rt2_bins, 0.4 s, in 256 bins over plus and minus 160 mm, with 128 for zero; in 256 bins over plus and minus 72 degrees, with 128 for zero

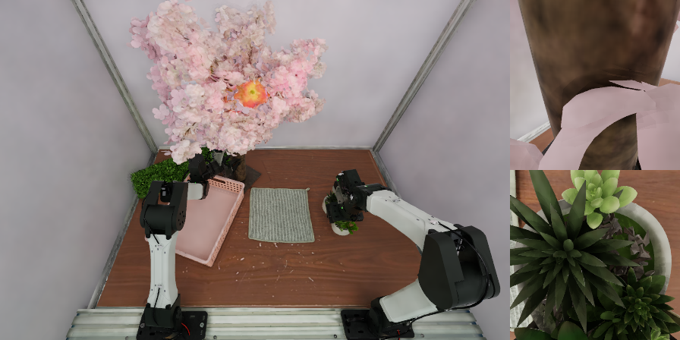R 324 -258 61, 23 -2 -97, 5 -100 4, 67. L 570 132 136, 59 -81 0, -81 -59 3, 53. Camera -50 59 797, 64 0 -77, -1 -100 0

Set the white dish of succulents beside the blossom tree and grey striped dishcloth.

0 84 181 126 128 128 174 182 124 128 149 127 123 130 220
